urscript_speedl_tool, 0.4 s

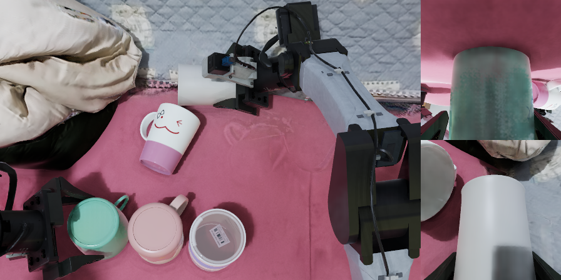R 18 693 402, -77 61 16, 0 -25 97, 75. L -184 648 122, 68 71 18, -25 0 97, 91. Camera 744, 0 92 38, 100 0 0

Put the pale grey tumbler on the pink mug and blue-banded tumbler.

speedl(in_tool([0.188, 0.009, -0.140, 0.07, -0.14, -0.20]), a=5) # right
rq_move(160) # right
speedl(in_tool([0.000, 0.007, -0.064, -0.02, -0.01, 0.01]), a=5) # left
rq_move(0) # left
